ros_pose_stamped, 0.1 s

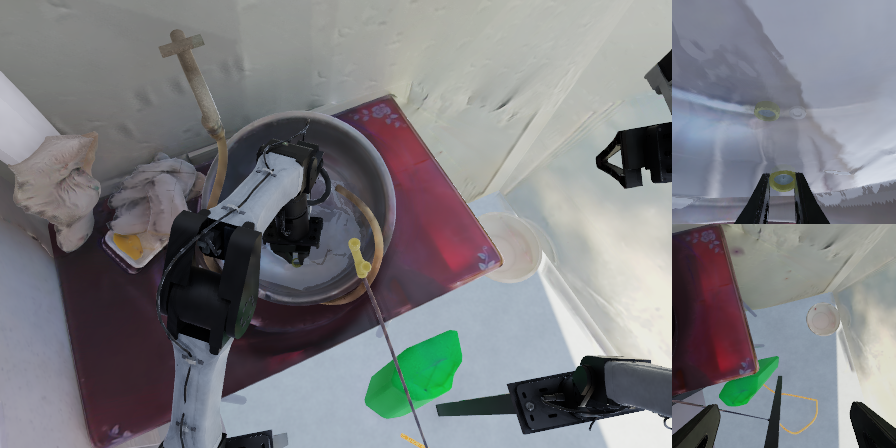R 279 -350 305, 49 1 -87, 1 -100 0, 92. L 330 124 1, -29 5 -96, -27 -96 3, 20. Camera 36 98 771, 42 -7 -91, -17 -98 0
right_pose: {position: {x: 0.2788, y: -0.3502, z: 0.3053}, orientation: {x: -0.968, y: -0.006, z: -0.251, w: 0.002}}
right_gripper: {position: 0.0922}
left_pose: {position: {x: 0.3302, y: 0.1237, z: 0.0007}, orientation: {x: -0.980, y: 0.136, z: 0.147, w: 0.004}}
left_gripper: {position: 0.0195}

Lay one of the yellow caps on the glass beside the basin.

right_pose: {position: {x: 0.2789, y: -0.3502, z: 0.3053}, orientation: {x: -0.968, y: -0.006, z: -0.251, w: 0.002}}
left_pose: {position: {x: 0.3501, y: 0.0848, z: 0.0887}, orientation: {x: -0.972, y: 0.232, z: 0.048, w: -0.002}}
left_gripper: {position: 0.0160}
